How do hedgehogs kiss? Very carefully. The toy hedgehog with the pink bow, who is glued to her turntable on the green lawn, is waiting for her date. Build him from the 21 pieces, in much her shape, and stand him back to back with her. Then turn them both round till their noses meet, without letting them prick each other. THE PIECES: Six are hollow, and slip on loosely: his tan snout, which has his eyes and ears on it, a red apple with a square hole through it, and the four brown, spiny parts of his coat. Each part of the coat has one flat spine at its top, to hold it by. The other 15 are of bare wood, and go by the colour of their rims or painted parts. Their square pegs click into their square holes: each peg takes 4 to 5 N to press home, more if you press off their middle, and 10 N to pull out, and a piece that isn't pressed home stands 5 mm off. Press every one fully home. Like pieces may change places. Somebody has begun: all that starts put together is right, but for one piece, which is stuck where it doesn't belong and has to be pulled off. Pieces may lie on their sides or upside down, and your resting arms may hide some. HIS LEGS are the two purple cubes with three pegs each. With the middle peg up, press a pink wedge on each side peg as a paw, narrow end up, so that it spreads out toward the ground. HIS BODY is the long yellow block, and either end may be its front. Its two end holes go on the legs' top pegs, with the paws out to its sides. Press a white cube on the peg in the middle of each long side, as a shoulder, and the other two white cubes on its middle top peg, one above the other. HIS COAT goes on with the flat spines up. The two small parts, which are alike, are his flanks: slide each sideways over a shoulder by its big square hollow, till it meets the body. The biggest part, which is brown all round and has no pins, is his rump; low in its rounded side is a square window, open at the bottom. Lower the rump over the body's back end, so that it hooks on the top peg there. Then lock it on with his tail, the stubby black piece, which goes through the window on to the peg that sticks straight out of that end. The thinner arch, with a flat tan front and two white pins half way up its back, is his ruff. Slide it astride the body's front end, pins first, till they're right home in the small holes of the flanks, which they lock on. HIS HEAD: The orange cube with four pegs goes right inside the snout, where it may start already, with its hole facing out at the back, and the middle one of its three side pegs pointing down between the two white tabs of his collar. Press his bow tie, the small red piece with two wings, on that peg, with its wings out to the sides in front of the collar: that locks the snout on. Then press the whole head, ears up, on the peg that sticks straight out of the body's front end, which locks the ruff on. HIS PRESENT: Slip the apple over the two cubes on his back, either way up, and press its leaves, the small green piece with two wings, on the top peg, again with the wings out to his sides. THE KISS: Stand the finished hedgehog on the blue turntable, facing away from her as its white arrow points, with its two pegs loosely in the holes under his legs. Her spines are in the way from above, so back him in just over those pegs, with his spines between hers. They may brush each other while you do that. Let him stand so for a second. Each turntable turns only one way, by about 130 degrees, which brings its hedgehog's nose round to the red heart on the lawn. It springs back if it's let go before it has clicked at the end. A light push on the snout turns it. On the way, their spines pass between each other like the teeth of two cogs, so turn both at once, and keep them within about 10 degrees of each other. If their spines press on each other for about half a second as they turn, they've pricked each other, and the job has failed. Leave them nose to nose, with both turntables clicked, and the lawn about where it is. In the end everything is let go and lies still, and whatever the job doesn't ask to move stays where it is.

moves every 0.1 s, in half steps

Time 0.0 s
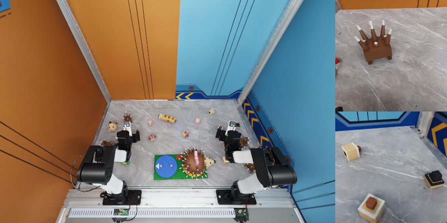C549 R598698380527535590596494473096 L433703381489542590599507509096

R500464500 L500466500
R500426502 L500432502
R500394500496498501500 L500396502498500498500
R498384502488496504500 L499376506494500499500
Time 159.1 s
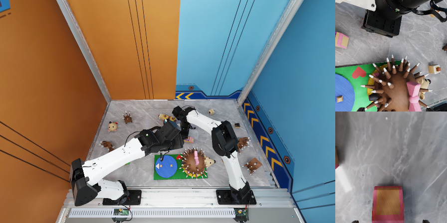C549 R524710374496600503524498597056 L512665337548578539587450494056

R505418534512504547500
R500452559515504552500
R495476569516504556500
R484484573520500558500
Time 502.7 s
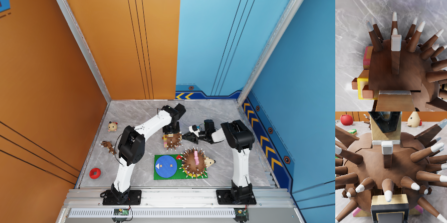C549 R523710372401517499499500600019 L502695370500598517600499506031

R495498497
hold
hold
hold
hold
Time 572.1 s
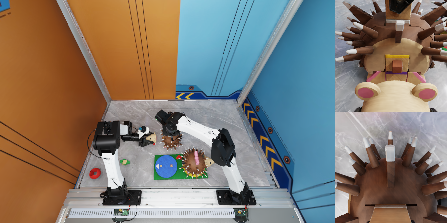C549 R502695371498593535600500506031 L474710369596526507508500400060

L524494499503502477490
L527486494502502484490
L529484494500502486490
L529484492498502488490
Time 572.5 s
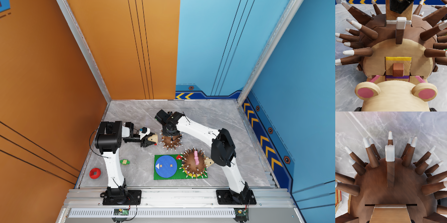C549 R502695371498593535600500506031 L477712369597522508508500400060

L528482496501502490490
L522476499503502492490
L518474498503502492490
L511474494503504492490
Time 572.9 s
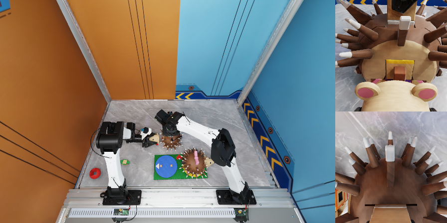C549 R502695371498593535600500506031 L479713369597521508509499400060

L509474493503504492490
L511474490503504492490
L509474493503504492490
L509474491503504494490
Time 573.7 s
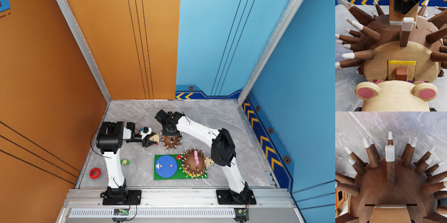C549 R502695371498593535600500506031 L479712370597521509509499400060

L511476488503504494490
L509476489503504494490
L511476488501504494490
L513474488501504494490
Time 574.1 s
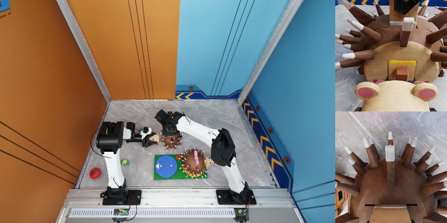C549 R502695371498593535600500506031 L479712370597521509509499400060

L516472488501504494490
L516472488503504494490
L515470488503504494490
L511470492505504493490
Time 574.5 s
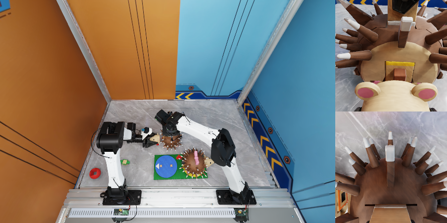C549 R502695371498593535600500506031 L480713369597521508509498400060

L509468493507504493490
L509468493507504493490
L509468491505504493490
L509470491505504493490
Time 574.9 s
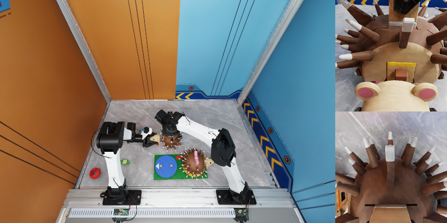C549 R502695371498593535600500506031 L480713370597521508509498400060

L509470491505504493490
L509470491505504493490
L509470491505504493490
L509470489505504493490
L509470489505504493490
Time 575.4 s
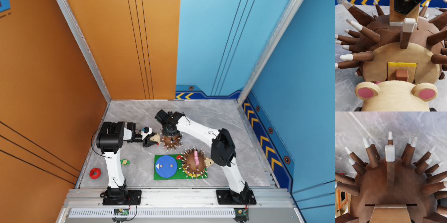C549 R502695371498593535600500506031 L480713370597521509509498400060

L509470489505506493490
L509470489505506493490
L509470491505504493490
L509468493507504493490
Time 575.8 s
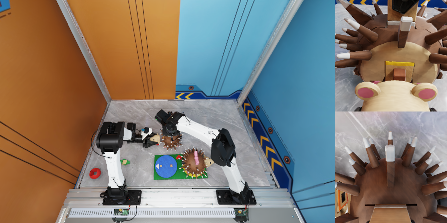C549 R502695371498593535600500506031 L480713369598521508509498400060

L509468495507504493490
L507476495505504495490
L502492500502500498490
L500500502500500500490
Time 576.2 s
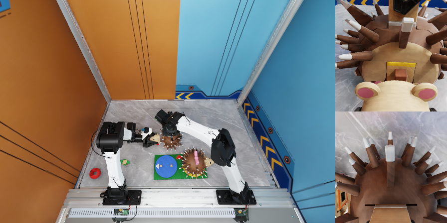C549 R502695371498593535600500506031 L480713369598520508509498400060

hold
hold
L504498497
L503498495
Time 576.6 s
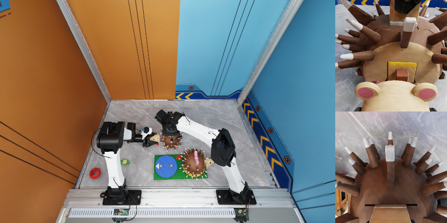C549 R502695371498593535600500506031 L480713370598521508509498400060

L504498497
L504498497
L504498497
L504498497
L504498497
hold
L507484493503504495490
L513470488509506491490
L513470490509506493490
L513472488507506493490
L509472491505506493490
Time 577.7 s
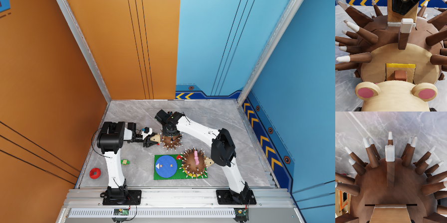C549 R502695371498593535600500506031 L481713369598520508508499400060

L507472491505504493490
L507472493505504493490
L507472493507504493490
L507472493507504493490
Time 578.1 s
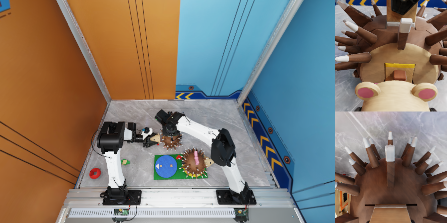C549 R502695371498593535600500506031 L481713369598520508508499400060

L507472493507504493490
L507472493505504493490
L507472491505504493490
L507472491505504493490
L507472491505504493490
L507472491505504493490
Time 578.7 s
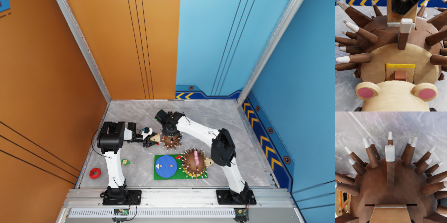C549 R502695371498593535600500506031 L481713369598520508508499400060

L505480493503502494490
L500494500502500498490
L497508505498498502490
L497508505
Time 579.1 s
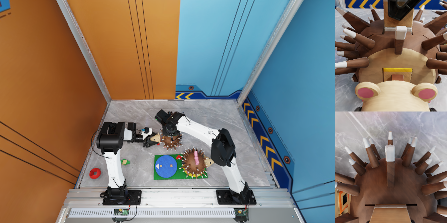C549 R502695371498593535600500506031 L481712369598519507508500400060

L499508504
L499508504
L497508505
L497508505
L497508505
L499508504
L499508504
L499508504
L499508504
L497508505
L499508504
L499508504
L499508504
L502494502
L508482499
L508482499
L506484499
L502490500
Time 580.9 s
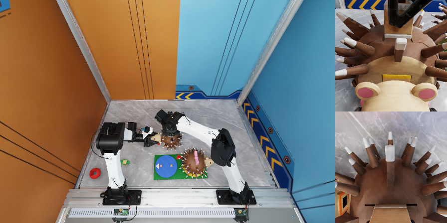C549 R502695371498593535600500506031 L482710369598519507508498400060

hold
hold
hold
L504496499
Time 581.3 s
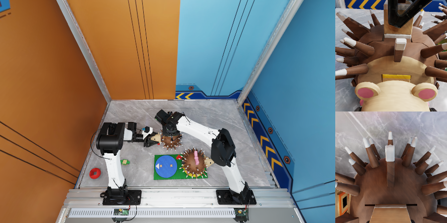C549 R502695371498593535600500506031 L482710369598519507508498400060

L510494501
L510494501
L506496503
L501496504
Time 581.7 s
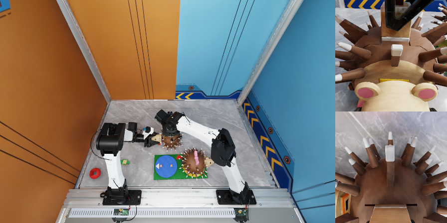C549 R502695371498593535600500506031 L483709368598520507508498400060

L501498504
L501498504
L501498504
hold
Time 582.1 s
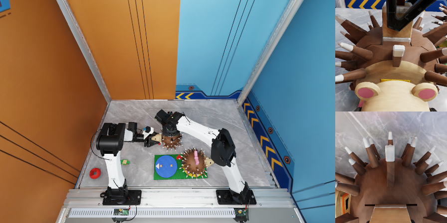C549 R502695371498593535600500506031 L483709368598520508508498400060

hold
hold
hold
hold
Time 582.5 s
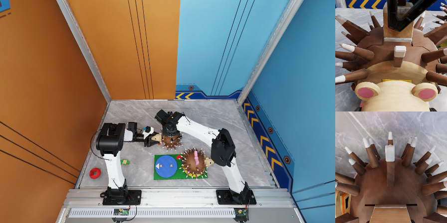C549 R502695371498593535600500506031 L483709369598520508509499400060

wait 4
L502498500
L508498499
L514498500
L512500502
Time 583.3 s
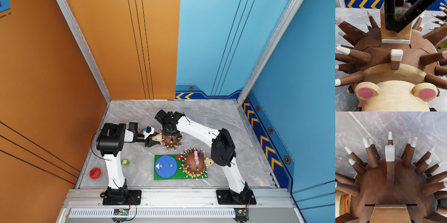C549 R502695371498593535600500506031 L484709368598521508508499400060

L507498505
L505498503
hold
hold
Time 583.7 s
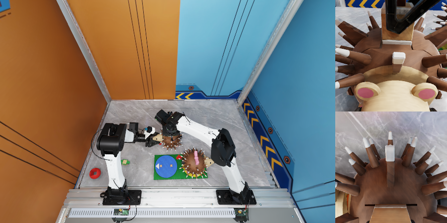C549 R502695371498593535600500506031 L485709368597521508509498400060

hold
R500526486489498495490 L512496498504504497490
R502554473481498493490 L525494495505508495490
R501570466477496491490 L531492492507510495490
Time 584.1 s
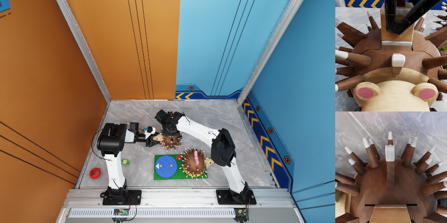C549 R502695371498593535600500506031 L486709369597521508509499400060

R495568466477496493490 L537488487507514493490
R487564465477496497490 L540486484507516491490
R487564465477496497490 L536486483505516491490
R485564466477494497490 L534486483505516491490
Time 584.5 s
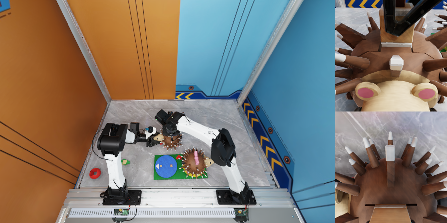C549 R502695371498593535600500505031 L487709369597521509509500400060

R485564466477494497490 L534486483505516491490
R485564466477494497490 L534486483505516491490
R488548473484496498490 L523490489503512494490
R491536481488496498490 L513494492503508494490
R492526487490496499490 L505496495501506496490
R493518491494496499490 L502498498501504496490
R495512493496498499490 L496498501
R495506497 L492500501499502496490
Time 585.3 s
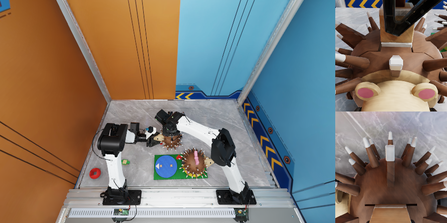C549 R502695371498594535600500505031 L487709369597521509509500400060

R496502499498498500490 L490500503500500498490
R496498501500498500490 L490502503
L498500500
L506498499502504498490
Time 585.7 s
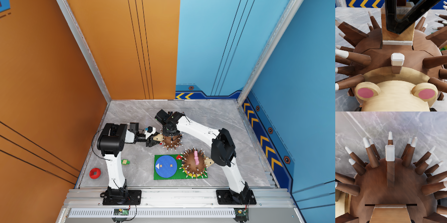C549 R502695371498594535600500505031 L486709369597521509509500400060

L508498499
L506498499
L506498499
L506498499
L506498499
L506498499
L506498499
L506498499
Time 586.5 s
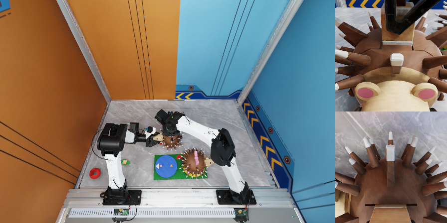C549 R502695371498594535600500505031 L486709369597521509509500400060

L506498499
L504498499
L504498499
hold
L504498499
hold
R500526486492498497490 L512496496501508496490
R502554471481498494490 L521494493503514495490
R502580457472496490490 L529490488505518495490
R502582457472496490490 L525490489505516493490
R490578459473496496490 L532488484505518491490
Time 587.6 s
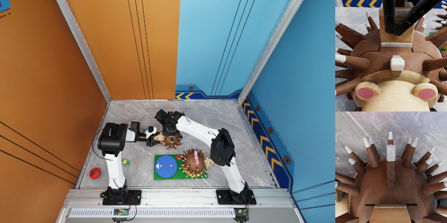C549 R503695371499594535600499506031 L487709369597522507507500400060

R482576460476494499490 L539484479507520489490
R482576460476494499490 L539484479507520489490
R484578458474494500490 L537484479507518491490
R484578458474496500490 L538486481507518491490
R482576458474496500490 L536484481507518489490
R486558468480496501490 L524490487505514491490
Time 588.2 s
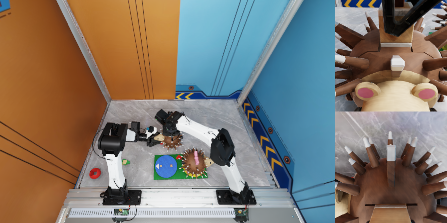C549 R503695371500594535600498506031 L487709369597522506506500400060

R489544475486498502490 L513492492505510493490
R490532483490498501490 L505496495503508495490
R492524487492498503490 L500498498503506495490
R493516491494500503490 L494498501503504495490
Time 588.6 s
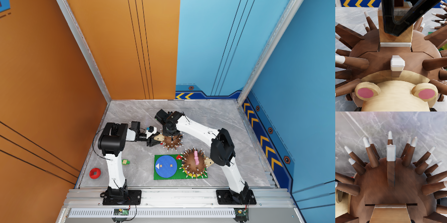C549 R503695371500594535600498506031 L488709369597522505506500400060

R493512495496500503490 L490500501502502498490
R495506497498500502490 L488502504502500498490
R496502499501500504490 L485502506
R496500501 L485502506
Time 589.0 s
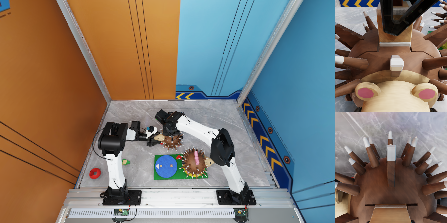C549 R503695371500594535600498506031 L487709369597523505505501400060

R496500501 L492502503
R496500501 L498500500
R496500501 L500500500
R496500499 L496500503
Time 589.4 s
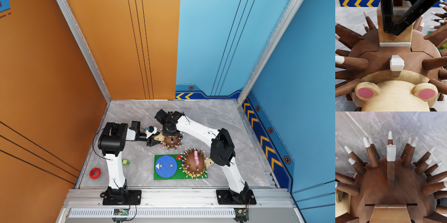C549 R503695371500594535600498506031 L487709369597523505505500400060

R496500501 L496500501
R496500499 L496500501
R496500499 L496500501
R496500499 L496500501
